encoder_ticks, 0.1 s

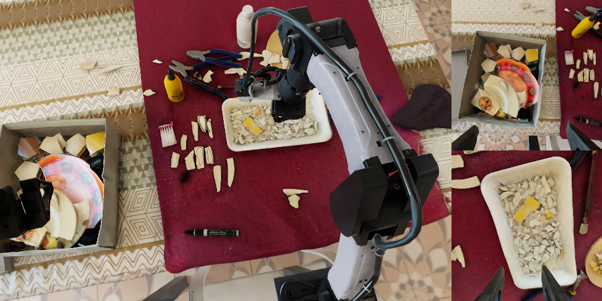R joints 3 123 117 -82 -7 -71, 419 -187 129, 2 14 -99, 96 -27 -2, 39. L joints 13 77 99 -84 6 12, 273 281 315, 50 3 -87, 2 -100 -2, 92. Camera 153 -22 743, 30 -4 -95, -17 -98 -1
2079,3453,3377,1111,1966,1236,39,2200,2919,3178,1093,2112,2182,92

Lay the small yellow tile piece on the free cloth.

2135,3598,3504,1136,2042,950,29,2200,2919,3178,1093,2112,2182,92
